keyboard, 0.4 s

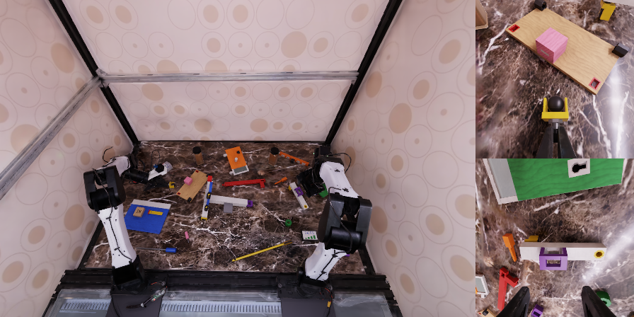R 283 777 476, -10 97 23, 39 25 -89, 52. L -376 859 556, 74 66 8, 16 -6 -99, 7. Camera 885, -1 77 64, 100 1 0

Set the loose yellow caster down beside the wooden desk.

L> x7
